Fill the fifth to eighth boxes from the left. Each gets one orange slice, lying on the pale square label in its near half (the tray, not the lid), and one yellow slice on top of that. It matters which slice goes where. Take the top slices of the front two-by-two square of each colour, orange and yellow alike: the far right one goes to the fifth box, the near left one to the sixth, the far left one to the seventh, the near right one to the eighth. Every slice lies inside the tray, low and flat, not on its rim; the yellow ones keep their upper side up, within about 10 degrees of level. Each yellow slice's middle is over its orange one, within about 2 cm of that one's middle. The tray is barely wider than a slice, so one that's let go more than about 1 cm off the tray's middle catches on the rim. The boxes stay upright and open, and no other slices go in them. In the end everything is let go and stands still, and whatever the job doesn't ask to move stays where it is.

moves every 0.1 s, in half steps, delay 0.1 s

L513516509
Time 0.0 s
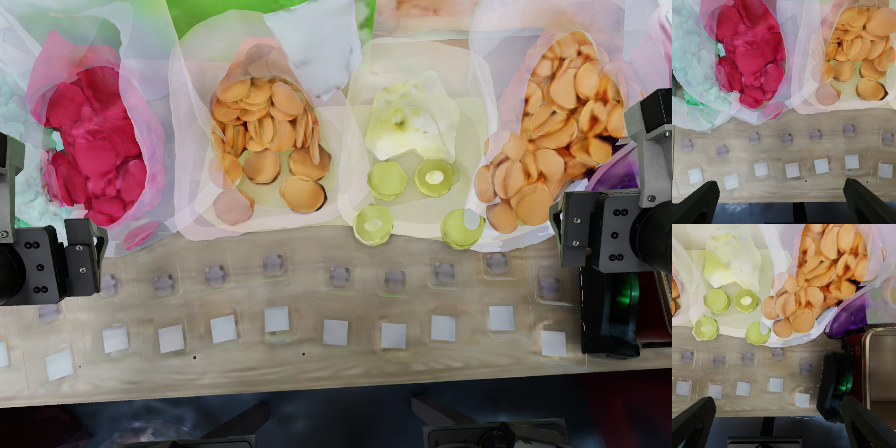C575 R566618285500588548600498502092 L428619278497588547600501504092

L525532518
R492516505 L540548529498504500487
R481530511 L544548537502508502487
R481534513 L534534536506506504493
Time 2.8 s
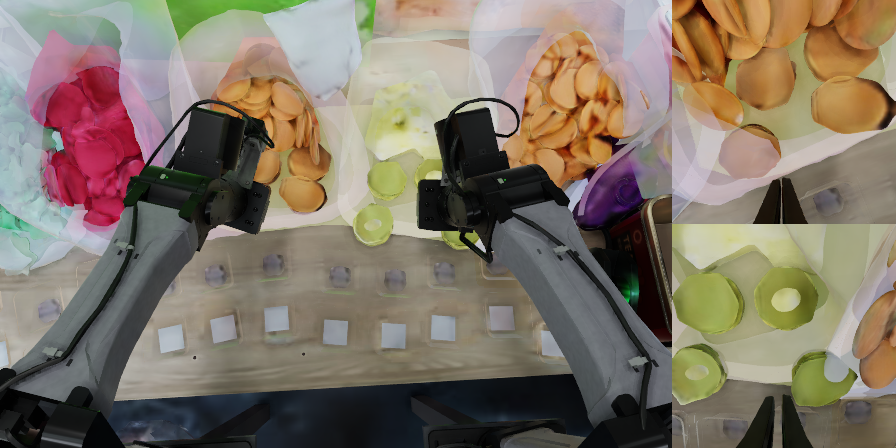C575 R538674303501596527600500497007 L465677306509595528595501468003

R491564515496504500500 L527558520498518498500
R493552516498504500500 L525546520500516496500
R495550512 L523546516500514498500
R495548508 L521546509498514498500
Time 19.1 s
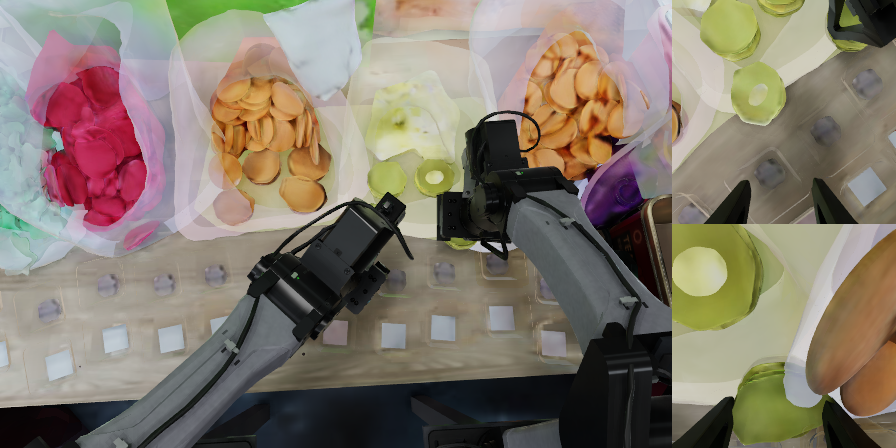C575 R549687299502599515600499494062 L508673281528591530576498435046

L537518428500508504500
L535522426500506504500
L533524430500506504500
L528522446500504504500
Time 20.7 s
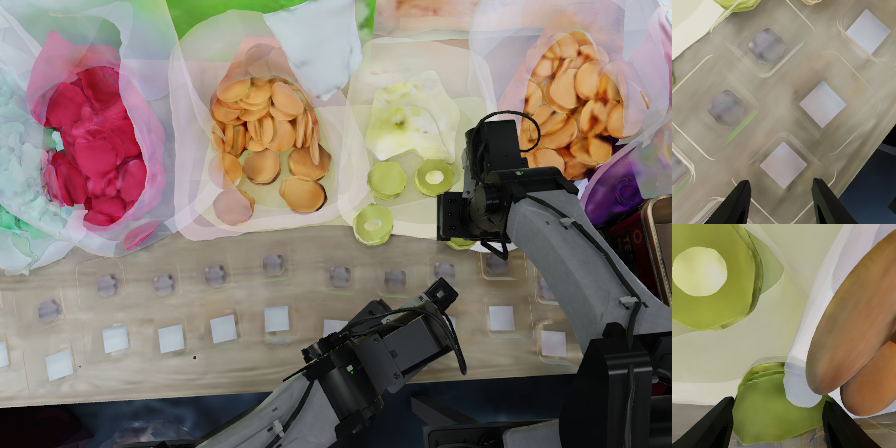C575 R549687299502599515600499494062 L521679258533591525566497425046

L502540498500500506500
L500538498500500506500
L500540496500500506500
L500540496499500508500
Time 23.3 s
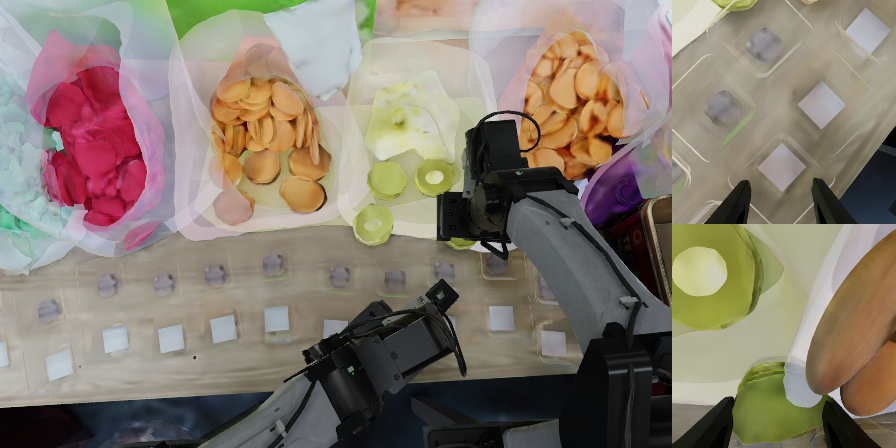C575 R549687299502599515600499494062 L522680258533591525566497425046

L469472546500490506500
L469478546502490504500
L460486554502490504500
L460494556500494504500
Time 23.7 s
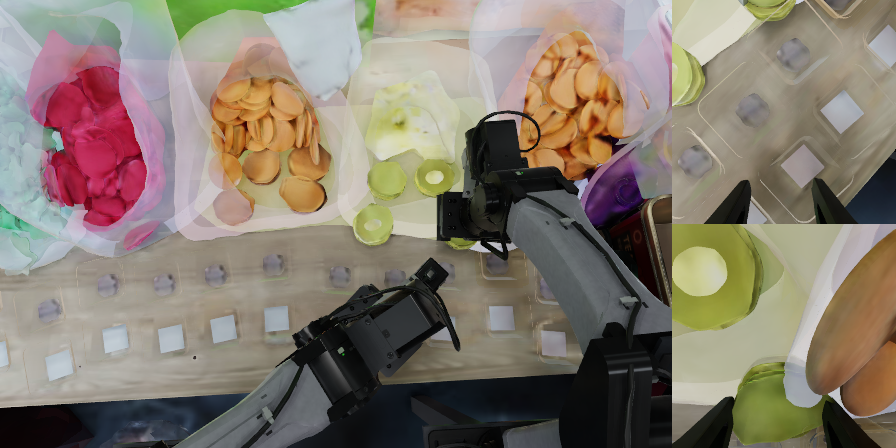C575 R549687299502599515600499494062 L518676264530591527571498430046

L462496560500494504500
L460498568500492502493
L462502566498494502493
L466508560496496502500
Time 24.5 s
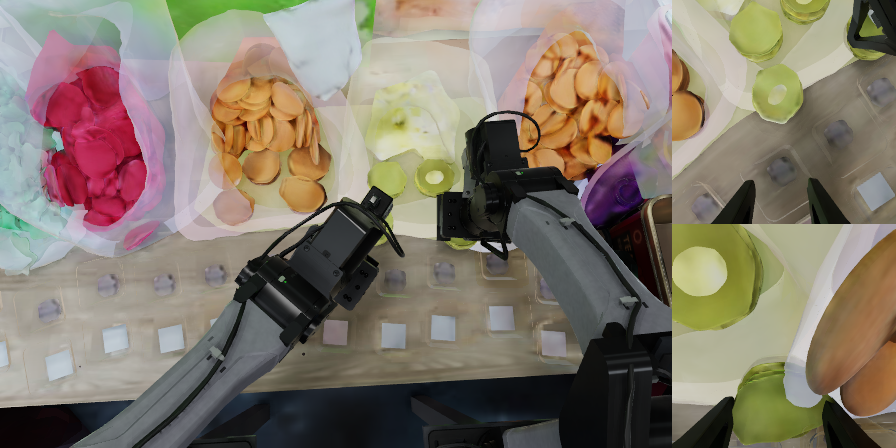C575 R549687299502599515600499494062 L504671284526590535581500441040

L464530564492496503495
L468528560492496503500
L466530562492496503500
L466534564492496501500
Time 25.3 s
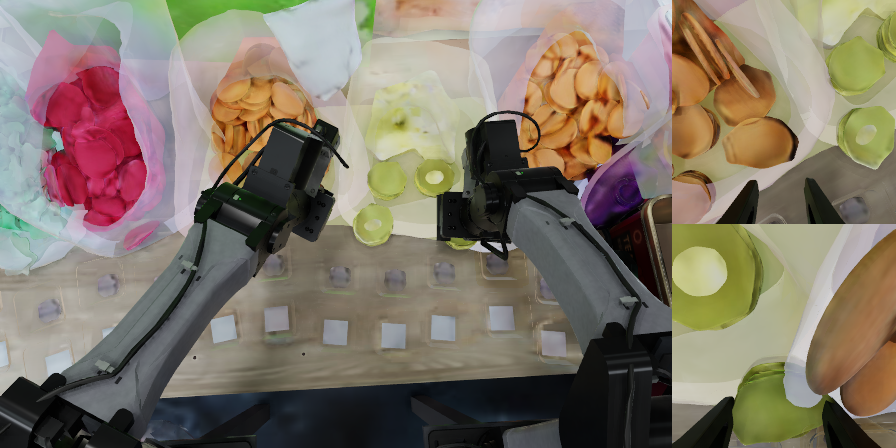C575 R549687299502599515600499494062 L488672307519590539589501454035

L497562520492502501500
L501560522494502500500
L500552526
L502548524
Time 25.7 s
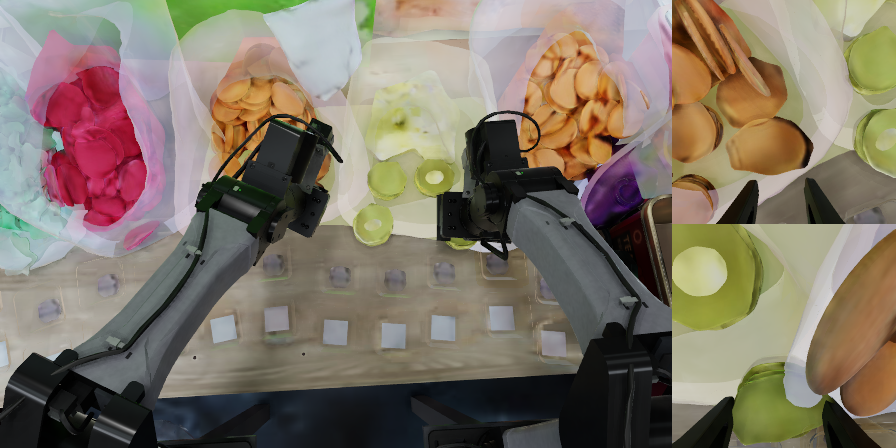C575 R549687299502599515600499494063 L486677309517592536589501455035

L503546522498502498500
L505548520
L503548520
L503548518
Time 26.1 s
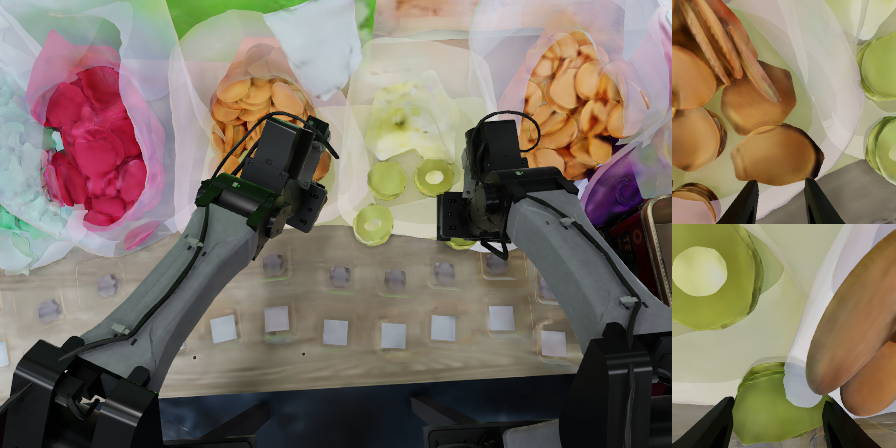C575 R549687299502599515600499494063 L485679311517591537590501456035

L503544514
L507540511
L507538509496504498500
L508538507496504498500
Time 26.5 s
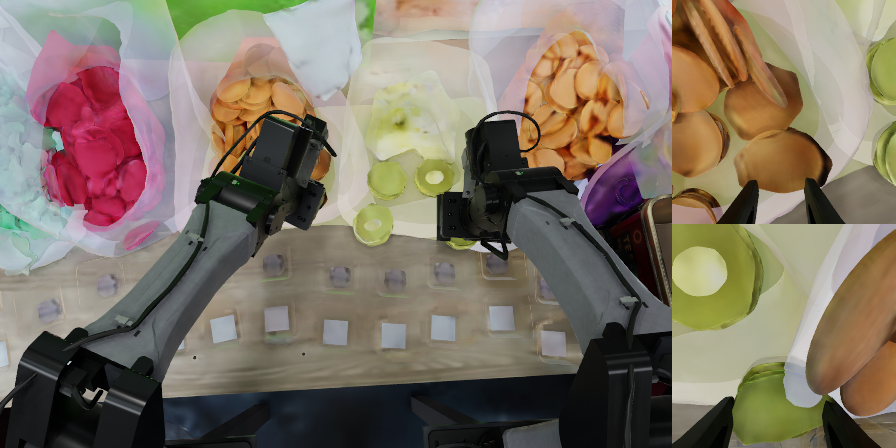C575 R549687299502599515600499494063 L484680312517591537590501456035

L508538507494504498500
L508538505494504498500
L508538505494504498500
L506538504494504498500
L508538505494504498500
L506538504494504500500
L506538504494504500500
L506538504494504500500
L506538504494504500500
L508538505494504500500
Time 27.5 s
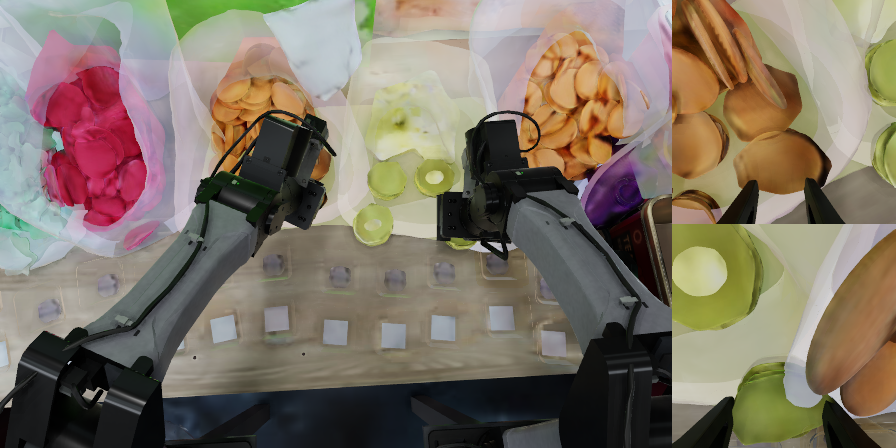C575 R549687299502599515600499494063 L485680312517591537590501456035

L506532504
L506516506
L505502508
L505502508
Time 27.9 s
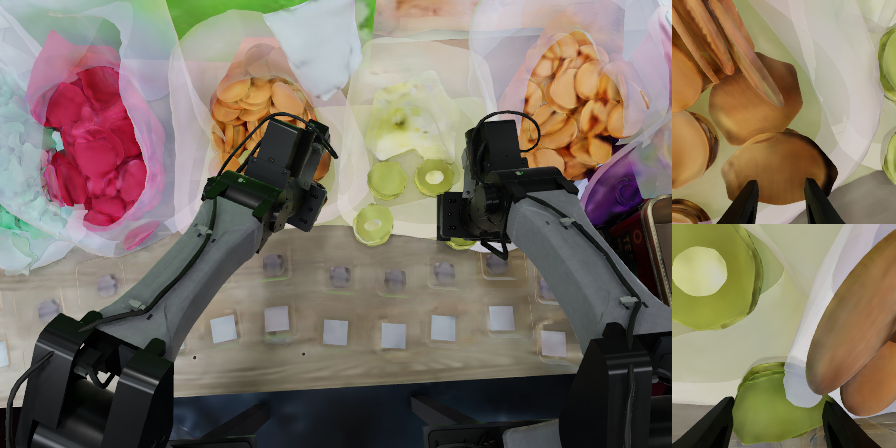C575 R549687299502599515600499494063 L485684312517592534590500455035

L503502508
L503502508
L503502508
L506502506
L506504506
L506504506
L504504506
L504504504
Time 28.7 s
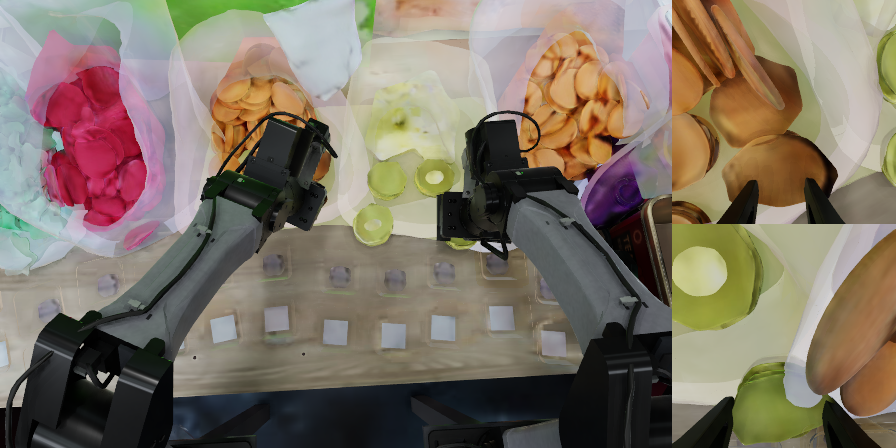C575 R549687299502599515600499494063 L485684312517592535589500455035

L504504504
R500502500 L504506506502500498532
L504508506502500498532
L504510506500500498518
L504516504
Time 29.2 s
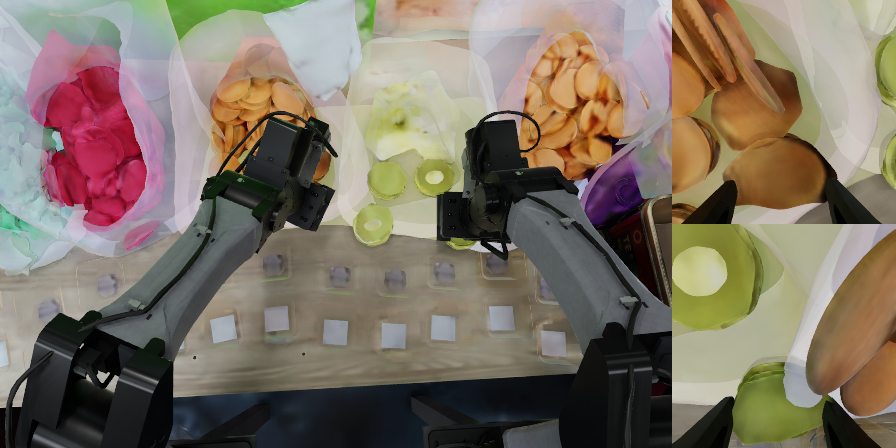C575 R549687299502599515600499494063 L485684313518592536589500455067

L504520504
L504520504
L504518506
L504516506
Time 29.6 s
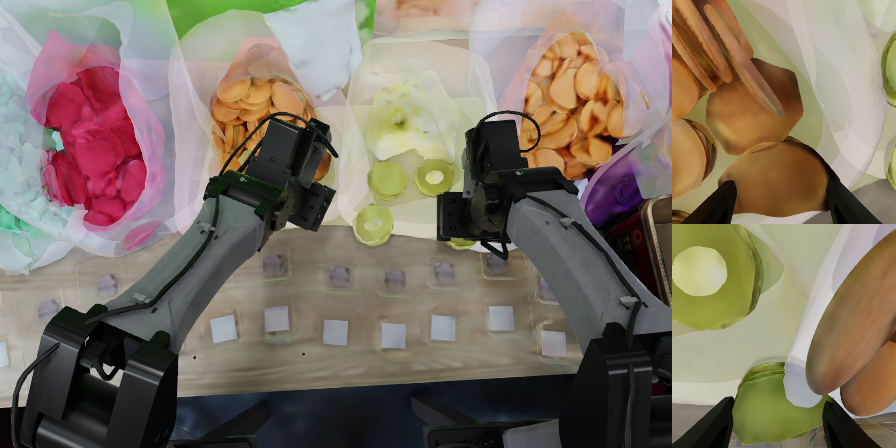C575 R549687299502599514600499494063 L485686313518592535589500455067

L504518506
L504518506
L504516504
L502512504
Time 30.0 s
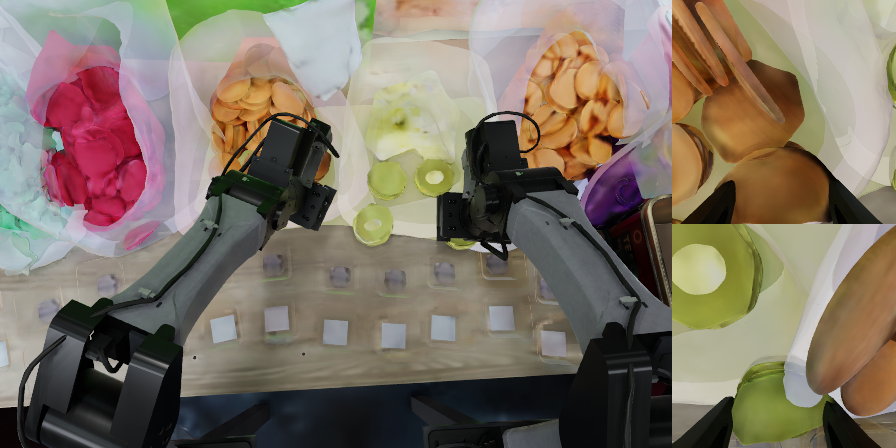C575 R549687299502599514600499494063 L486687314518592535589500455067

L502508502
L502508502
L502508502
L502508502
L502508500
L502508500
L502508500
L502508500
L502508500
L502508500
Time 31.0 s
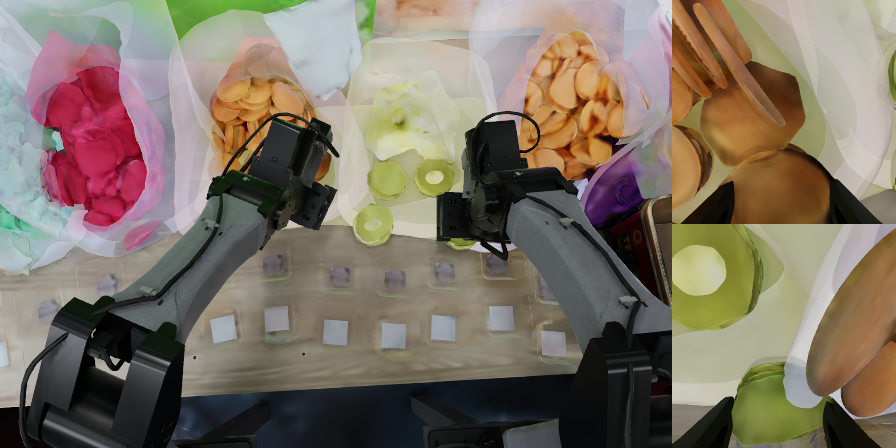C575 R549687299502599514600499494063 L486687314518592536589500455067

L500508500
L500504500
hold
hold
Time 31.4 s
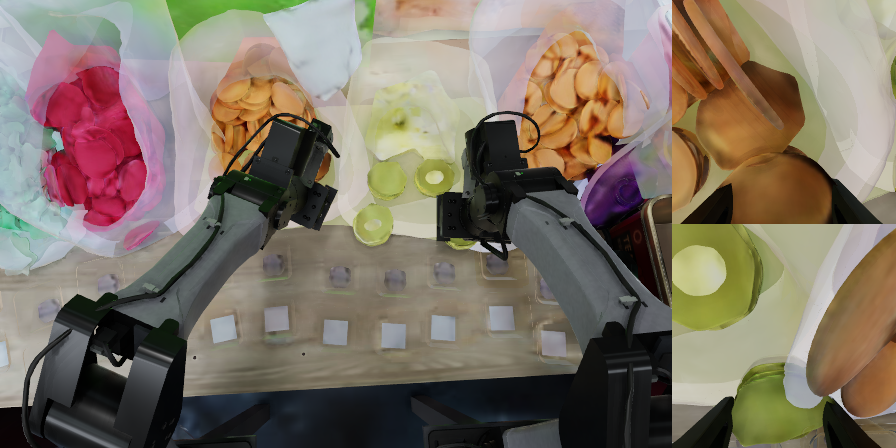C575 R549687299502599514600499494063 L486688314518592535589499455067

hold
L500502500
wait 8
L500500500500500500479
L500500500500500500479
L500500500500500500488
L500500500500500500495
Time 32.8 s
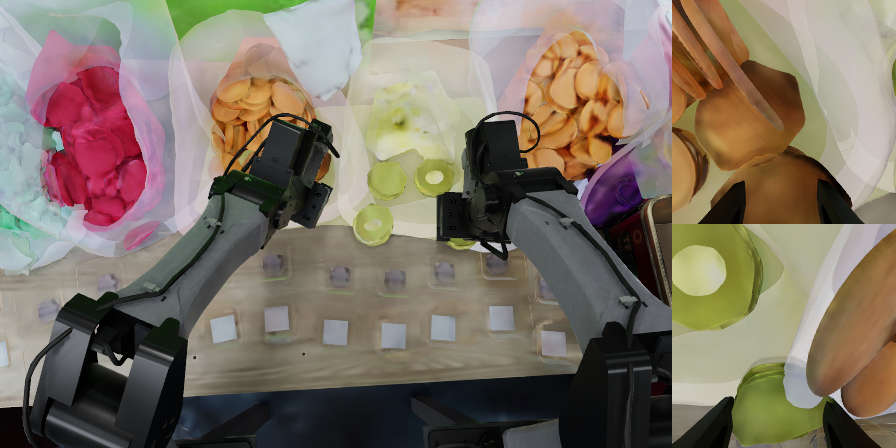C575 R549687299502599514600499494063 L486688314518592535589499455052

L500500500500500500495
L500500500500500500495
L500500500500500500505
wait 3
L500480500
L500458500
L511434481500506500500
L521414459500510500500
L533422430500514502500
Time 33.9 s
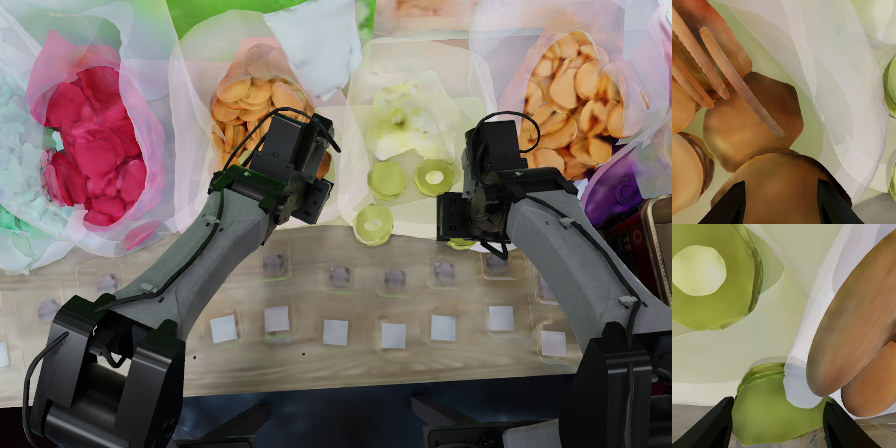C575 R549687299502599514600499494063 L486686315518592535589499455052

L548428415502518500500
L552446407500518500500
L543474399496516504500
L535490398494512504500
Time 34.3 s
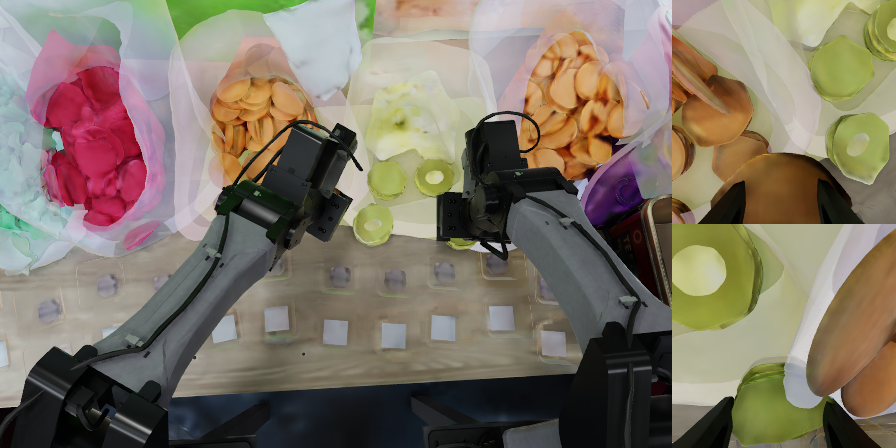C575 R549687299502599514600499494063 L494677307523590536585499447052

L533490400496510504500
L534484404498510504500
L536480410502510502500
L532482414502508504500
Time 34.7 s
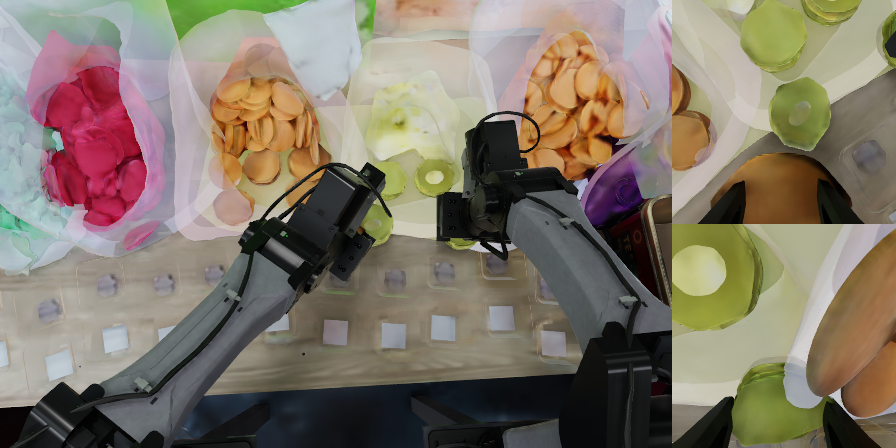C575 R549687299502599514600499494063 L503678292526592530579497439052

L528484414502508504500
L527484418504508504500
L525484419504506504500
L525486419506506504500
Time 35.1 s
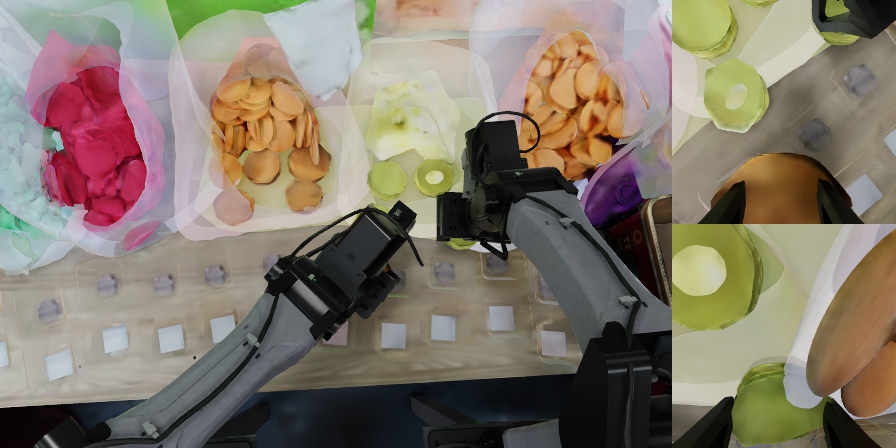C575 R549687299502599514600499494063 L511677281529592527574496433052

L525490419506506504500
L521492423506506504500
L514490443508502505500
L507498460508500503500
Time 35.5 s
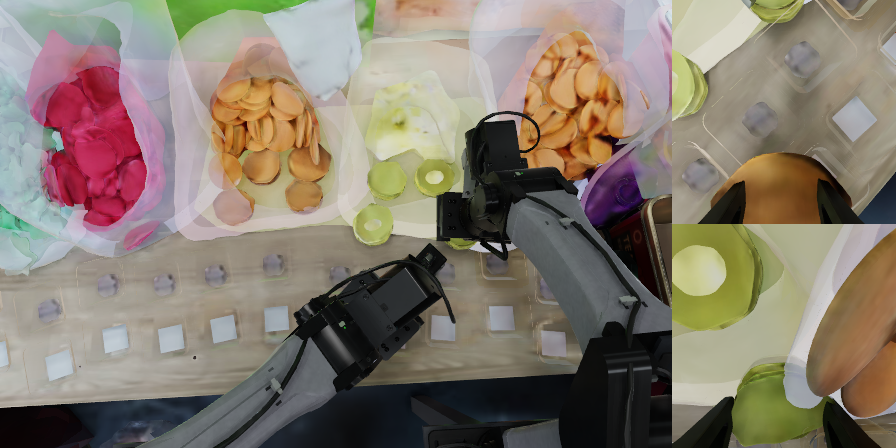C575 R549687299502599514600499494063 L519678266530592523568496427052

L500506474508498503500
L497512480508498501500
L499512484510498501500
L501510488510500501500
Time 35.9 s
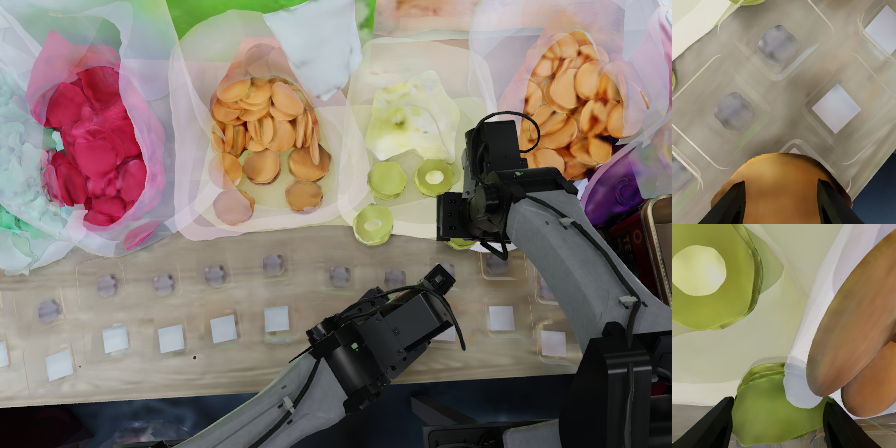C575 R549687299502599514600499494063 L521681261530593522567496426052

L501508490510500501500
L499508492508500501500
L497512492508498503500
L497514490508498503500
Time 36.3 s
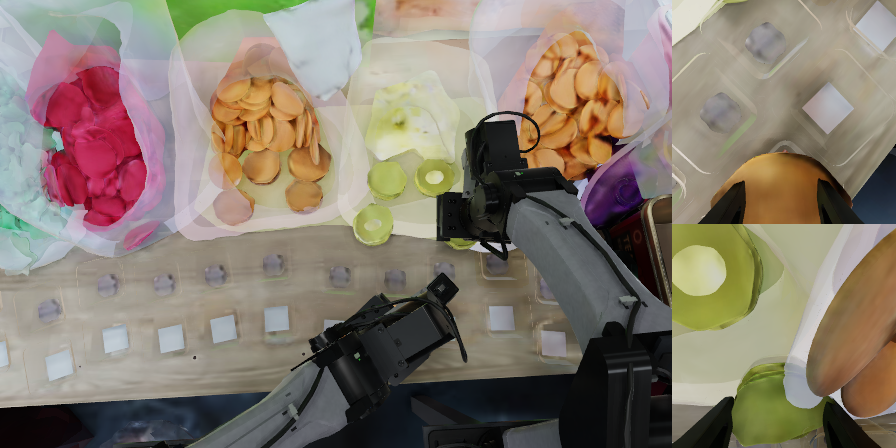C575 R549687299502599514600499494063 L522683259532592523566496425052

L497516492508498505500
L494514494506498504500
L490510497506498506500
L488508499506498506500
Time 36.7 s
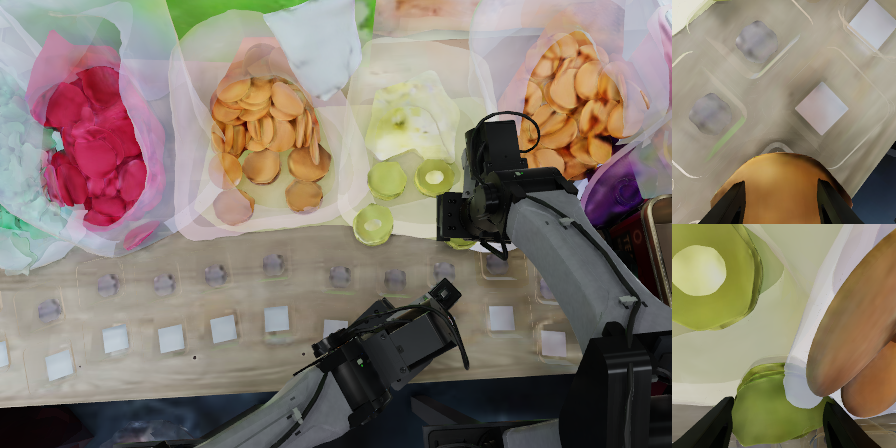C575 R549687299502599514600499494063 L523684258533592523565495425052

L488508499506498506500
L488508499506498506500
L488508499506498506500
L488508499506498506500
L488506499506498506500
L488506497506498504500
L492504497
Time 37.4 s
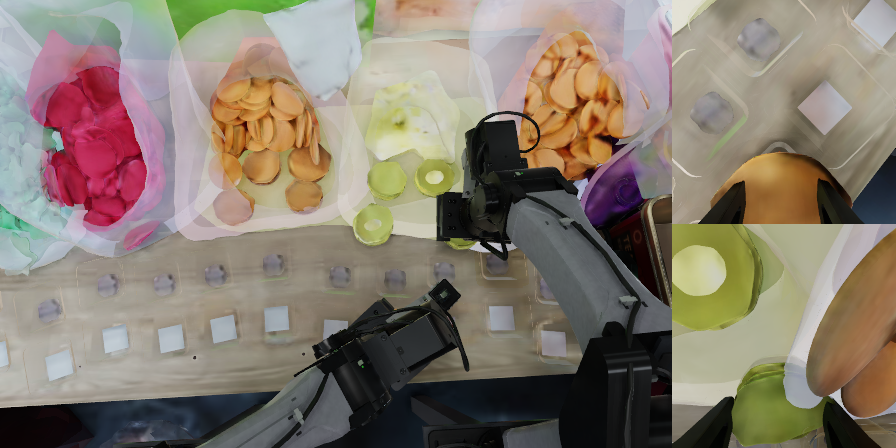C575 R549687299502599514600499494063 L523684258532592524566497425052

L494502500
L496498502
hold
L496498500
L496498500
L496498500
L496498500
L496498500
L496498500
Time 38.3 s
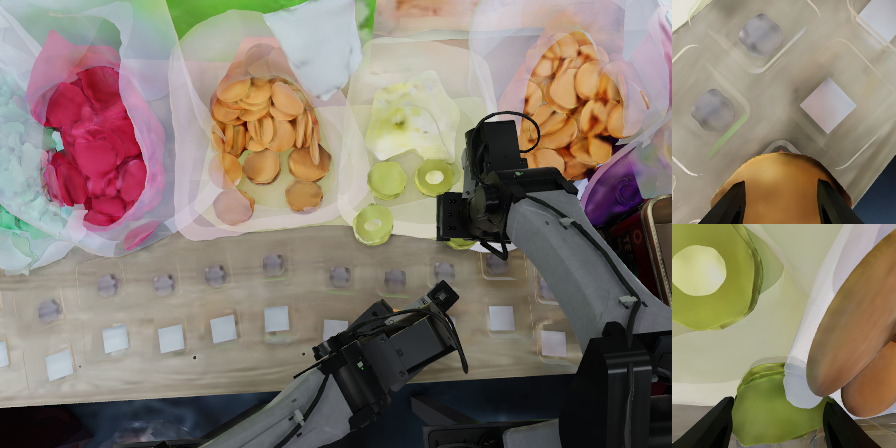C575 R549687299502599514600499494063 L522685258531592525566498425052

hold
L498496500
L500496500
L502494500
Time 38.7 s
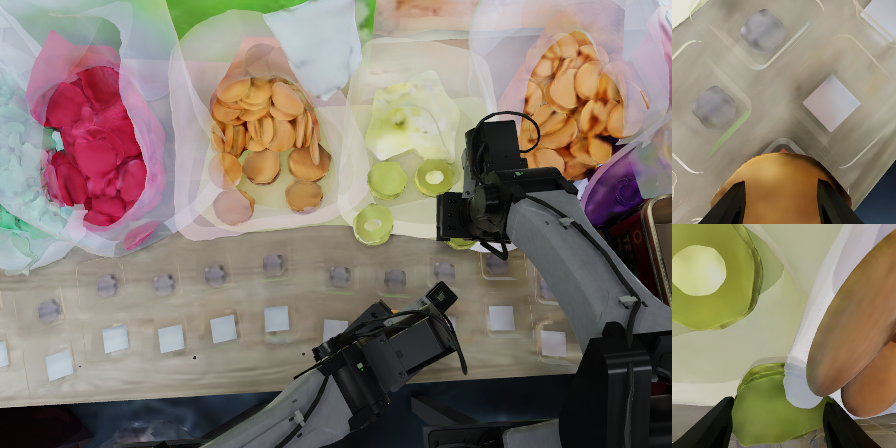C575 R549687299502599514600499494063 L522685258530592525566499425052

L502494500
L502494500
L504500500
L504508500
L504510500
L502514500
R500500500500500500483 L504510500500500500514
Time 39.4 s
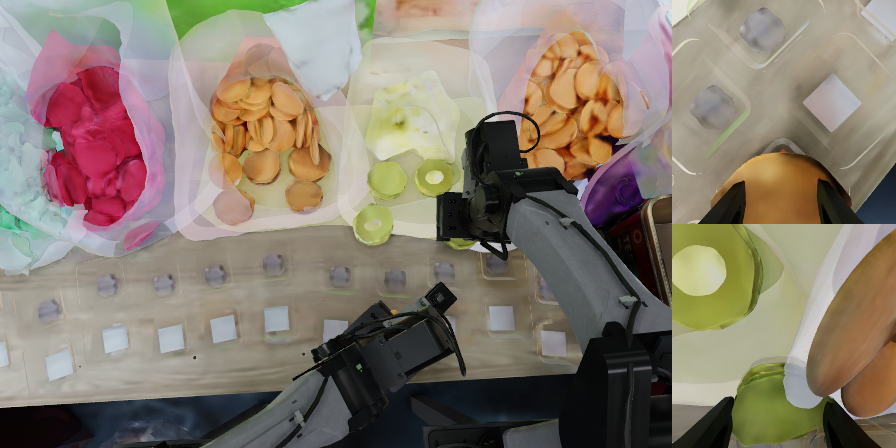C575 R549687299502599514600499494063 L522686258530592526566499425052

R500500500500500500483 L502510500500500500508
R500500500500500500491 L502510500
R500500500500500500494 L500510500
R500500500500500500494 L500488500
